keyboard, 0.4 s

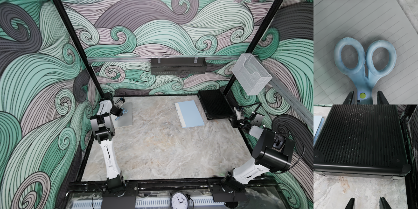R 545 780 524, -13 59 80, 99 0 16, 27. L -313 861 625, 16 94 31, 90 -1 -44, 26. Camera 889, 0 76 64, 100 1 0

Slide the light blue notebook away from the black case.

L> d9 r58 s4 i2 e1 z49
